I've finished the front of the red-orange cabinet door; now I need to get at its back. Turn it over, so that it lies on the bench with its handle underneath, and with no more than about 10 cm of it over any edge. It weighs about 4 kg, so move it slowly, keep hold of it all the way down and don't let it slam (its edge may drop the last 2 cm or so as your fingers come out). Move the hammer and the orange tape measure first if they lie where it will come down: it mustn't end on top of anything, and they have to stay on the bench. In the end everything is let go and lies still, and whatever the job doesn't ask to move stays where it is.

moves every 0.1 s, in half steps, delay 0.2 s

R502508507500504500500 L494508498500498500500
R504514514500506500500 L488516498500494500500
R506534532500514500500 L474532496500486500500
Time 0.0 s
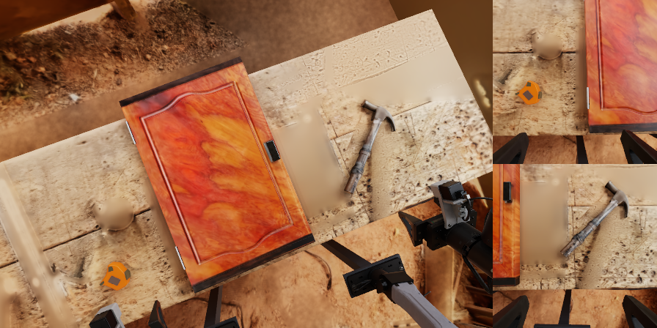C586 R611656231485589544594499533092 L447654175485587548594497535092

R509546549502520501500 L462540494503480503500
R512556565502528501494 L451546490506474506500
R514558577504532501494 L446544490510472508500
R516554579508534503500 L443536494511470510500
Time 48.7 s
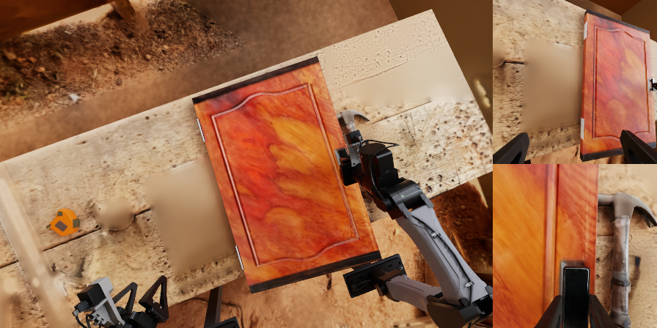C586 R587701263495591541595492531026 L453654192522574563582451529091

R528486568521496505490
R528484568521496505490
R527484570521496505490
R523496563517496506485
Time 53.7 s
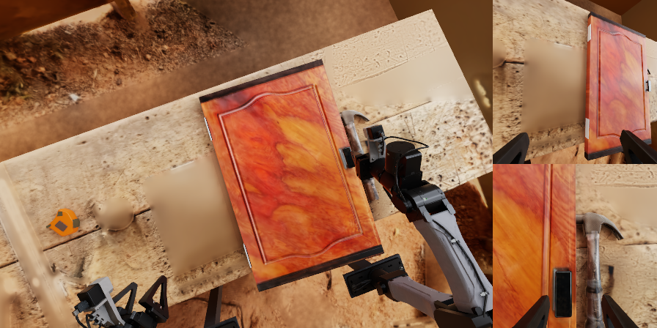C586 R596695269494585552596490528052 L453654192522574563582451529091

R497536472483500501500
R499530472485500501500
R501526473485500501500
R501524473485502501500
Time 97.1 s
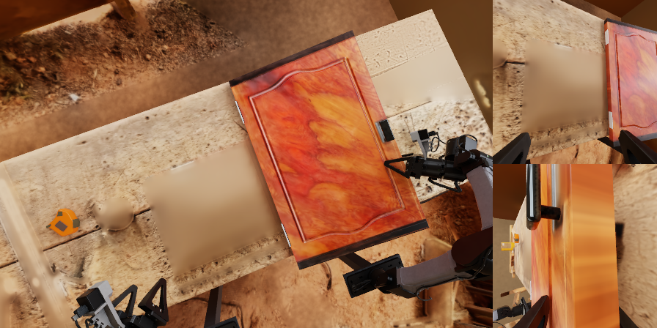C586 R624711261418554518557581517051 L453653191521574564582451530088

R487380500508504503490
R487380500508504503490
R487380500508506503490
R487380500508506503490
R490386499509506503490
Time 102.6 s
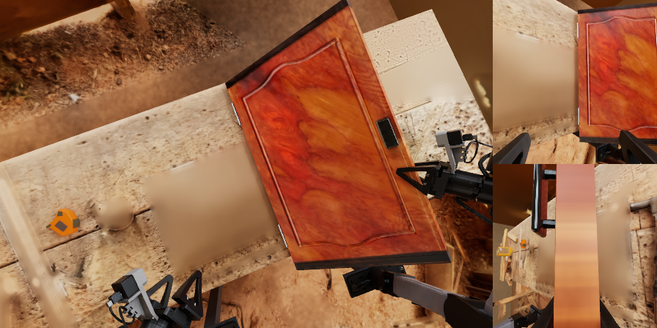C586 R601658253428563529569569524030 L475644198534569564574438527088

R460396525549508474490 L550440551513488485500
R459394528551510475490 L551446555511488485500
R456396530552512477490 L552446560512488483500
R456398532552512477490 L552448560512488483500
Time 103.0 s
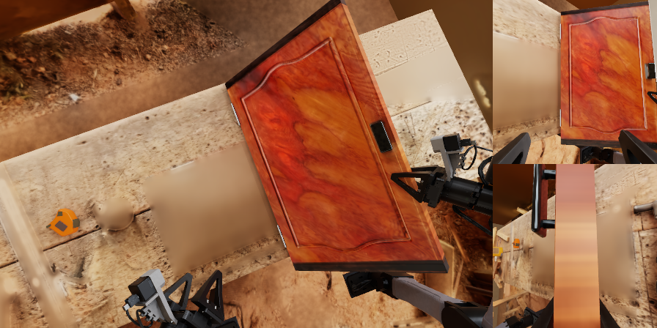C586 R594652250433568531575562525030 L486636201537564567570433525088

R452402535551514481490 L552446560512488483500
R451404538550514483490 L552442560514488484500
R447414539547514486504 L552442560514488484500
R444420542544514487500 L550446557514488484500
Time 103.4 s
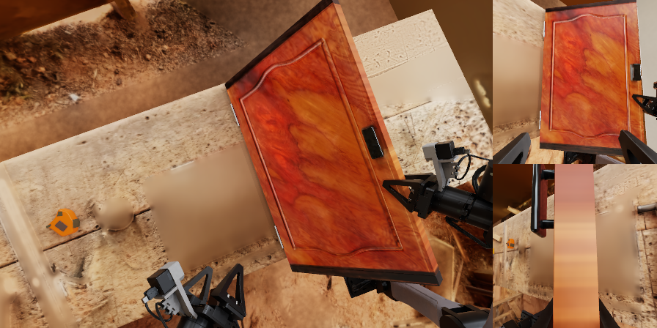C586 R586647246439572534579556525030 L496631206541559569564427524088

R440430541541514486500 L543450555513488485500
R435442543536512487500 L536456550513488487500
R434454545532512486506 L523462544511490491500
R439466549530510485500 L514468539511490493500
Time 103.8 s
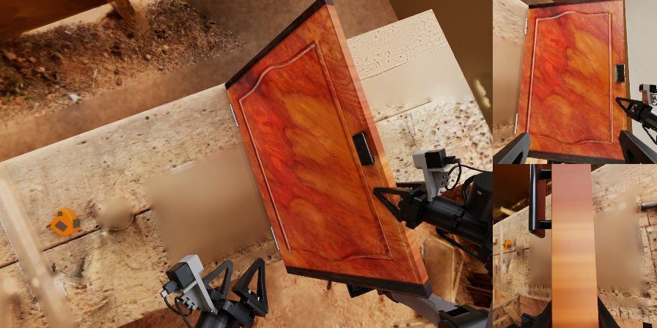C586 R579644242444575536583551523030 L505625210545555571559422523088

R447474556530508487500 L507474534510492495500
R451482559528506486500 L502478530510492495500
R451490559526506486500 L503480528509494497500
R450494561526504486500 L501480528509496497500
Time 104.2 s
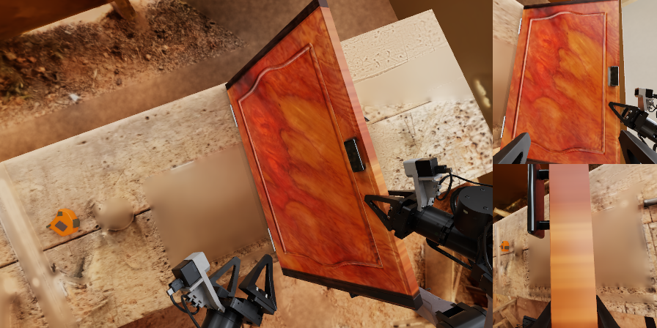C586 R574641239448577537585549520030 L508623212545553572556421524088

R454498562526504486500 L501482528511496498500
R452502562524504485500 L501482528511496499500
R450504561523502482500 L502484524509496499500
R450508561523502482500 L502490518504498499500
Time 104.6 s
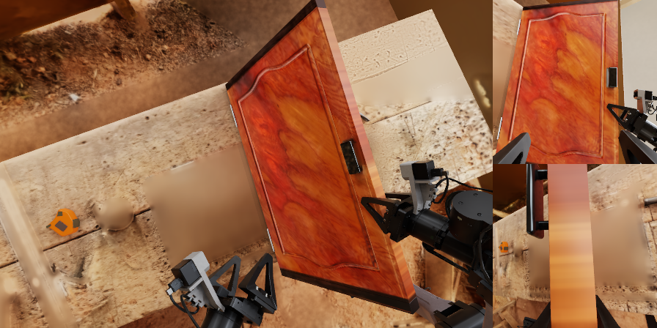C586 R572640238449578537586547519030 L508622213544552573555420523088

R452512562520502484500 L501494509
R454514562520502484500 L499494502
R456514563520502484500 L499496497
R457516564520502484500
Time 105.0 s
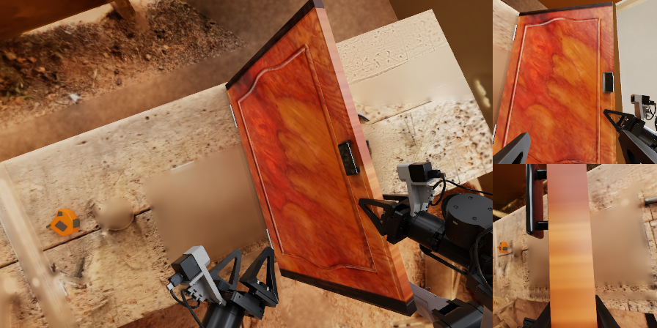C586 R570640237450578538587546518030 L508621216544550575555419522088

R459516564520502484500
R459516564520502484500
R459516564520502486500
R465518566520502486500
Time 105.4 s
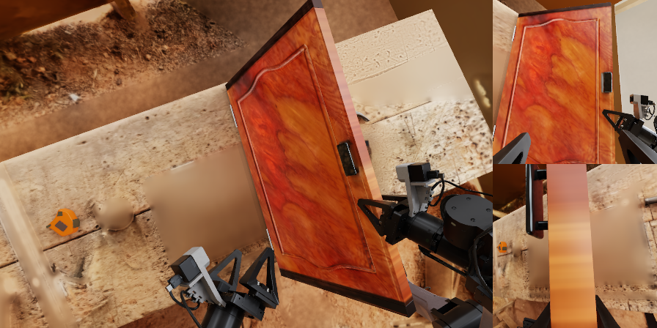C586 R569639237451579538587546518030 L508620216544549575555419521088

R471520566519502487500
R473522567518502489500
R475522568516502489500
R475522568516502491500
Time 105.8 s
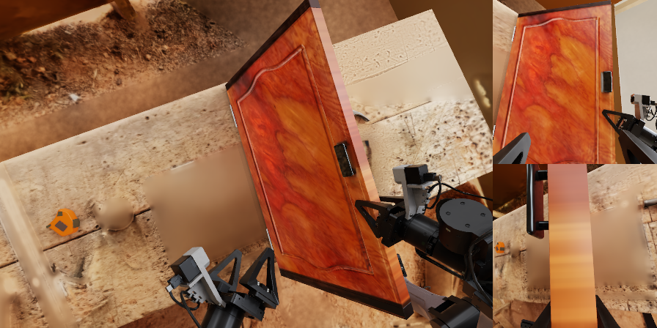C586 R568639237452579539588544519030 L508620216544549575555419521088

R475522568516502491500
R475522568516502491500
R475522568516502491500
R475522568516502491500
R475522568518502491500
R500500500500500500500 L500500500
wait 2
L500508500
L500510500
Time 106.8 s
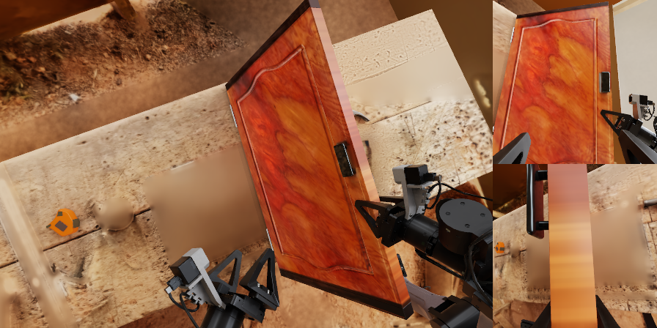C586 R568638237452579539588544519030 L508619216544548576555419520088

L500508500
L500506500
hold
hold
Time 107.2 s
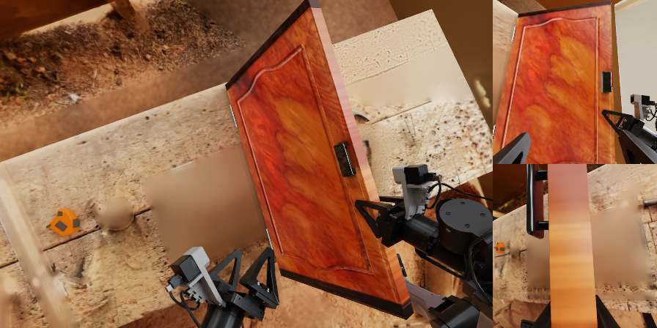C586 R568638237452579539588544519030 L508620216544550575555419522088

hold
R497500503500500500490 L504502501
R495500503 L505504504500502500500
R491500501 L514506509500506500500
R485498499 L520512515500508500500
R477498499502502501505 L527514520498510499500
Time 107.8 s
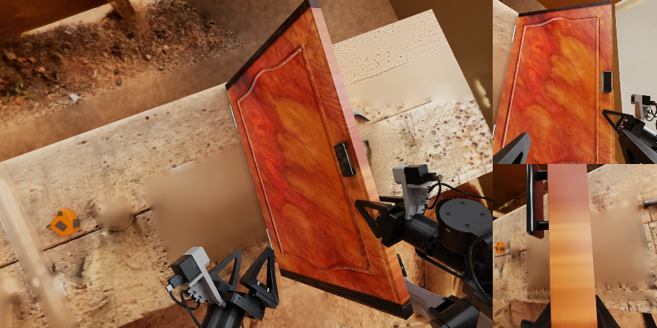C586 R568638237452579539588544519030 L508620216543550575555419522088

R470498496 L535512522500512500500
R463498498501502503508 L537506521503514499500
R458498499501504503500 L536502518503516499500
R454500499501504504514 L530494512505514497500
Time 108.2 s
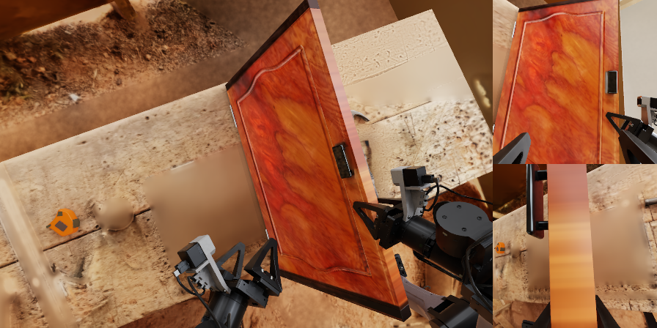C586 R566638236453579539588544518030 L511624219545553572556420523088

R449502500 L527492509505514497500
R447508501503498499496 L523494501503512497500
R444516502504494495490 L520492498505510497500
R437516500504492499504 L518492498503508497500
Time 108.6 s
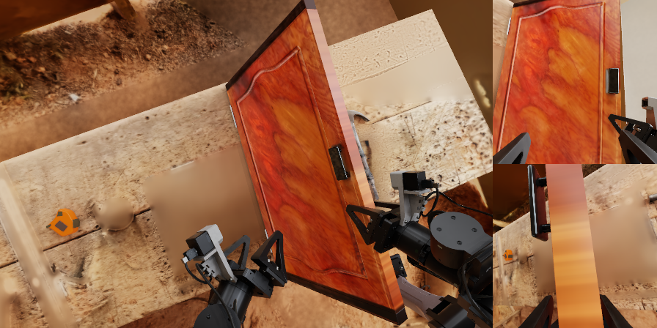C586 R563636234452577542587548511042 L513625222547553571557420522088

R432520500504494501509 L516492497503508497500
R432522488505492504510 L516492497503508497500
R431524473504490506505 L516492497505508497500
R432528463503488505505 L513492498504506499500
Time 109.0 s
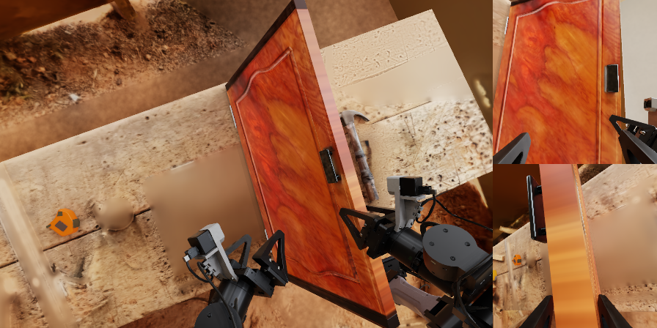C586 R558633233450574545585553507045 L514625222548553570557420521088

R434528457500488506500 L508494501
R431528449499484504500 L504494501
R429530442497482501500 L501494503
R428526444500482500500 L499494504
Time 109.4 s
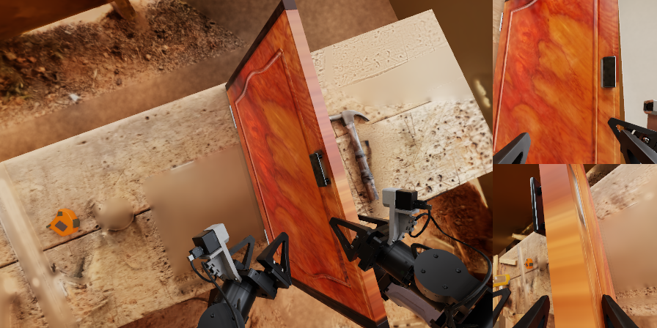C586 R553632228446569548580560504052 L515625221550552569557420519088

R431526449504484499500 L499496502
R435522455507486498507
R437518462511490498507
R439514473516494497508
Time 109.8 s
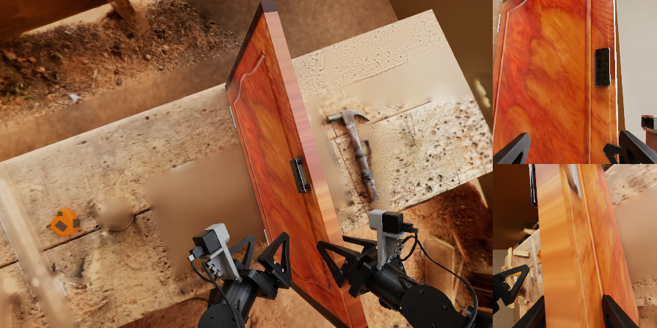C586 R545630217438566543574567506053 L516624222550551570557420518088

R439514480518498498505
R441510487520500496507
R444510492523504495505
R447518506525510489507
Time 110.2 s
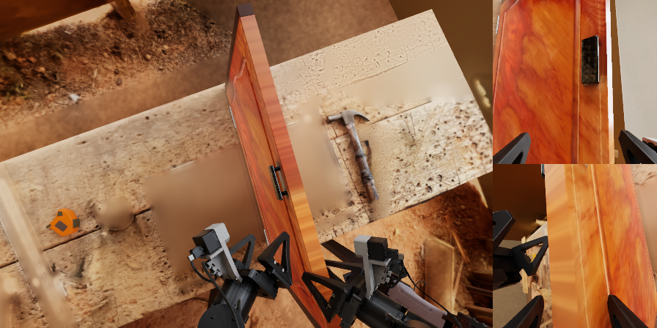C586 R537627204430561537568573509064 L516624222550551570557420518088

R446524516525514487505
R442530523526514486505 L499496497
R435540524527510484500 L499496497
R443544531525510481500 L499496497
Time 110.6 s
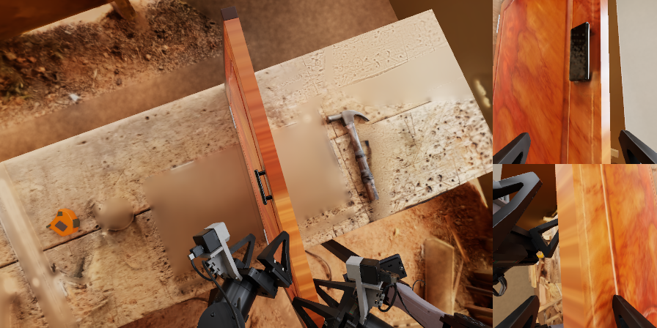C586 R532624197426558536564576509072 L516625222550551570557420518088

R446548535526510479500 L499496497
R449548538527510477500 L499496497
R456548542529512478500 L499496497
R459548545529512476500
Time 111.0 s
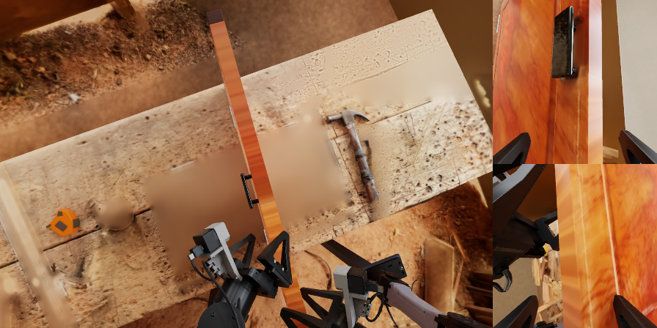C586 R527624193425557534562578508074 L516625222550551570557420518088

R463550549531514477500
R464548551532514475500 L499496497
R464550551532514475500 L501496498
R466550552534514475500 L504496499
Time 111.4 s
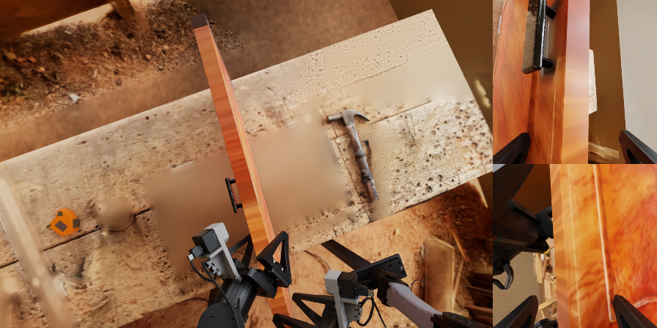C586 R523624190424556532562578508074 L515625222549552570557420519089

R470554553534516474500 L504496499
R471552556534516474500 L504496499
R472552558532516473500 L504496499
R476552559532516475500 L503496499
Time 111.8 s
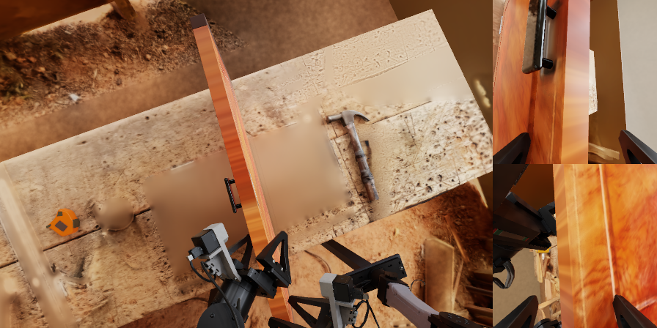C586 R522624189424556532561579508074 L515625222549552570557420519089

R478550558532514475500 L503496499
R480550559534514474500 L503496499
R480550559534514474500 L503496499
R483548556532514475500 L503496499
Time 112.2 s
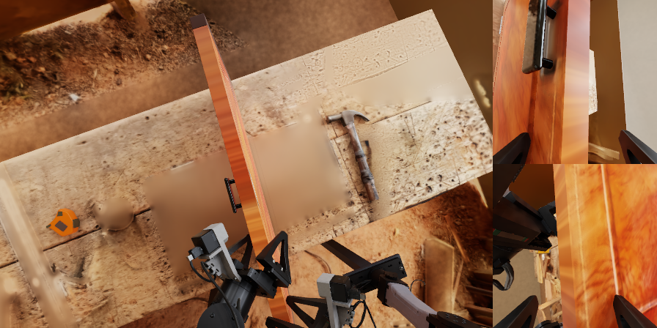C586 R521625189424556533561579507074 L515625222549552570557420519089

R486544548529510476500 L504496499
R491536539525508481500 L506496500
R493528534522506484500 L506496500
R495520528517506487500 L508496501
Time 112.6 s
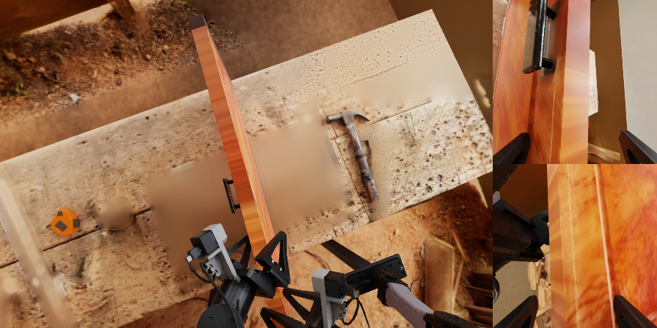C586 R519628192428558538565575510074 L514625222548552570558421520089

R498508518513504492500 L508496501
R501502515510504495500 L508496501
R502498511508502496500 L508496501
R504496508 L508496501
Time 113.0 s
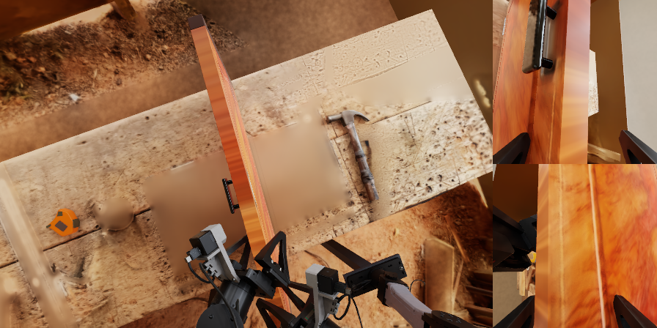C586 R518631195432559542569571513074 L514625222548553570558421520089

R503496505 L508496501
R503494503 L506496502
R504492501 L506496502
R504492501 L506496502
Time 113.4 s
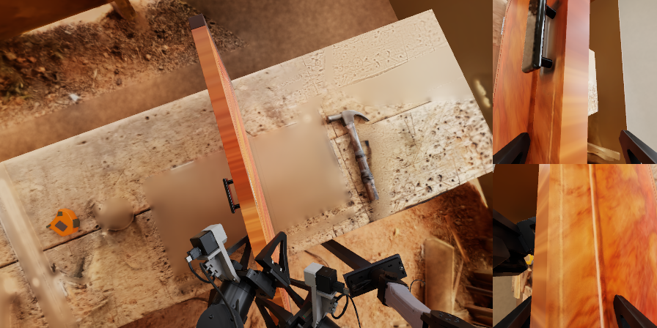C586 R518632196433560544571569515074 L514625222548552570557421520089

R504494501 L506498502
R502494501 L506498502
R502494501 L504498501
R502494501 L504498501
R502494501 L504498501
R500494500
R498494499
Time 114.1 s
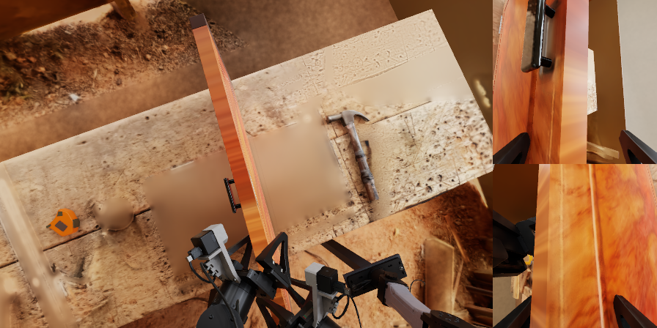C586 R519632196433560544571568515074 L515625222550552570557420519089

R498494499
R499490497501500504517 L499504502
R499488496501500504517 L497508501497500501500
R503488492499500502510 L491520501495498503484
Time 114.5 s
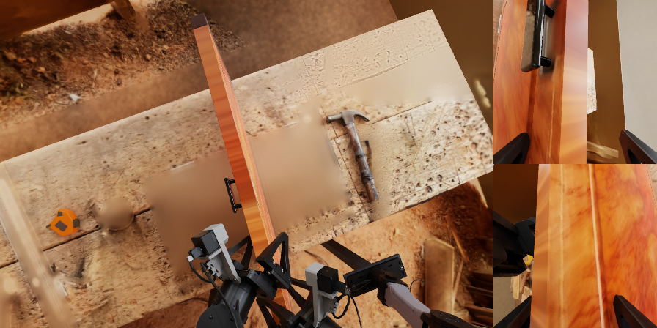C586 R519631196433560545571569515078 L515624222550551570557420518089

R503488491 L483532501492496504484
R503480484 L480540502492496506479
R501474477 L475544500492494506487
R501482477 L475544500491494508487
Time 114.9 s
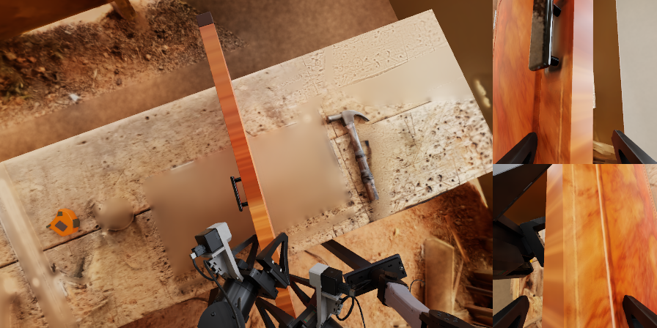C586 R520629197434559546572568515092 L517625222552551568556419518071

R498484476496496507500 L471542499489492507494
R499478470494496513500 L468540500489492509500
R501474466492496518500 L468540500489490509500
R506464462490494524500 L468540500489490509500
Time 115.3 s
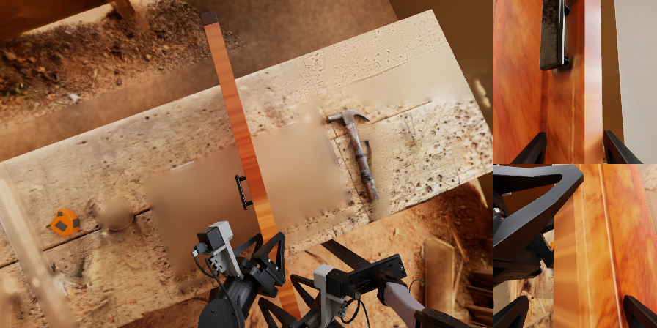C586 R521628197436560548573567514092 L517627222554550568555418516057

R510456457489494528500 L468540500489490509500
R517448451489492532500 L466540499488490511500
R520442446489492534500 L465540499487488513500
R527438444487490533500 L463538498487486513500
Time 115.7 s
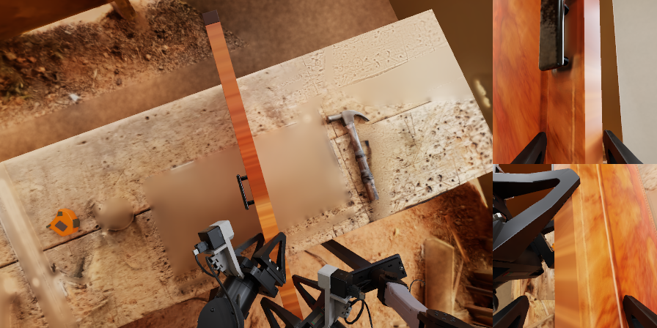C586 R522627197435558548571569512092 L518627222555549567555418515057

R533440446488492530500 L467534497490488511500
R545452454488494523500 L468528495490488509500
R558466460489494515500 L470528494490490509500
R578480476490496509500 L472526495489492507500
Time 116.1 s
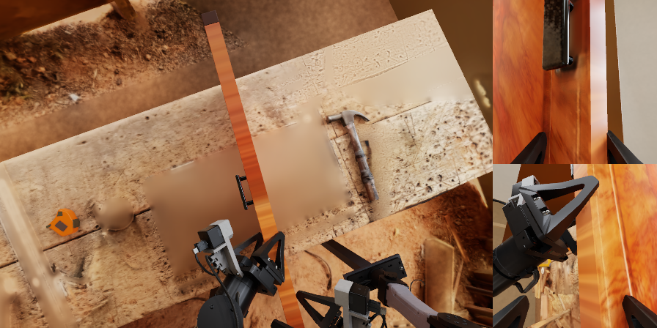C586 R524618192426549545560579511092 L517628222555550567555418516057

R590490484492496506500 L477524494490496505500
R601502494494494500500 L479522493490498505500
R606508506495494496500 L480520491492502504500
R587514506496496492500 L486518491493502502500
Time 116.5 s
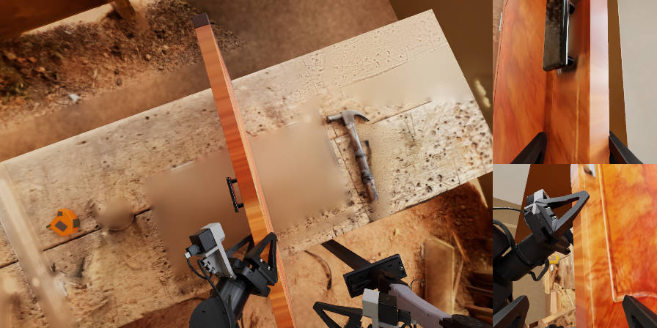C586 R533614189422545543554583510092 L513629221551552569557420518057

R580532508499492483500 L487516489493504502500
R578550512503488472500 L489512488494506500500
R571558513502488469500 L496510488496508499500
R573562514504486463500 L496504486499510497500
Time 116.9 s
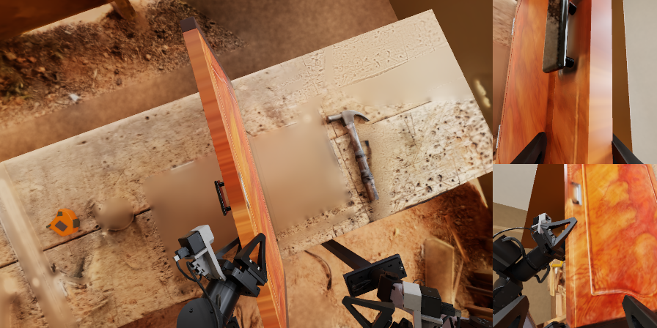C586 R545611194422543546552585509092 L508630220548555569559422521057

R574564512505482461500 L501500485499514496500
R571568513503484459500 L507496485502516494500
R573572514504482457500 L511492485502520494495
R572572512503480454500 L516490484504520495495
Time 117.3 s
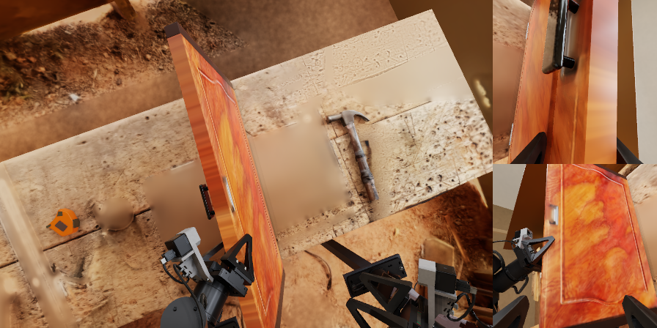C586 R554616203429550549562577511092 L502633219544558569561425524057

R570570511502480456500 L520488484504522495500
R569570508502480456500 L522484484506522496500
R566574510503478454500 L521484482506522496500
R563572508499480458500 L521484482506522496500
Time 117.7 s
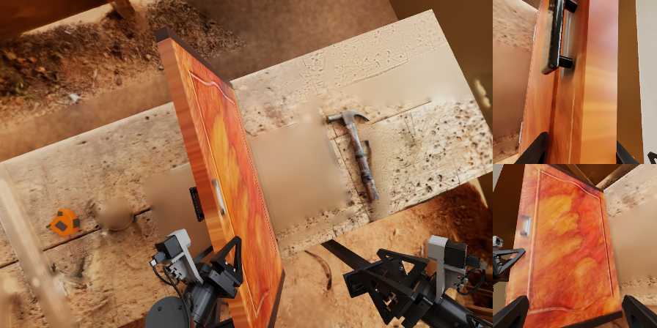C586 R563621211437558551573567515092 L498634218543560568563426525052

R562572510499480458500 L517482480506522496494
R561572512499480458500 L518482479506522496494
R555572512499482460500 L523478480508522496500
R556572515499482460500 L530472480510526495500
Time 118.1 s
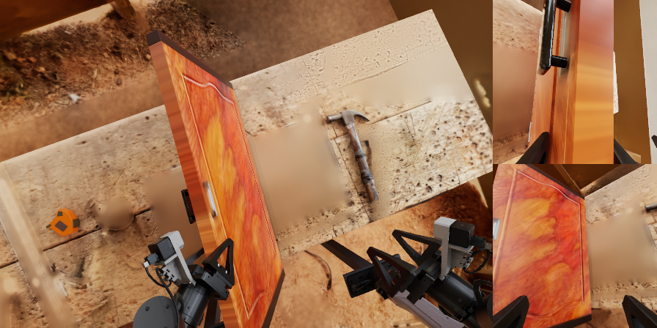C586 R573628220448566554584550520092 L493635216541562567567430524049

R556570517499482460500 L532470481511526493500
R554566516498482461500 L532470481511526493500
R552564520498482461500 L532464481513526492460
R553564524500484462500 L533458484518526491460
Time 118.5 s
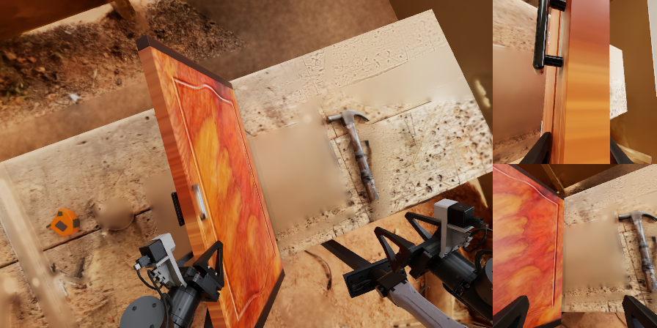C586 R583635227459572556591533524092 L488637215538565566571434524046

R549562525499486464500 L544446487522528486463
R542554525503486467500 L554434491527532477466
R537544523503488472500 L561422495532532473469
R535538520504490474500 L556414502537528472470
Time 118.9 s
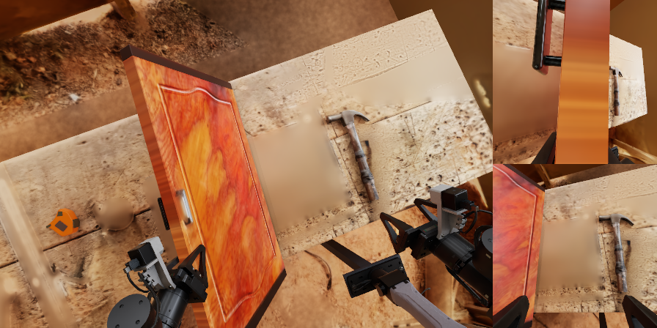C586 R591642233469577555594518528092 L481642212531572562578444527031

R529534514501492479500 L551408505539526473470
R523530508499494483500 L546402507542524476471
R520528504499496485500 L544396508546524477490
R517530499498496487500 L542394508547522480490
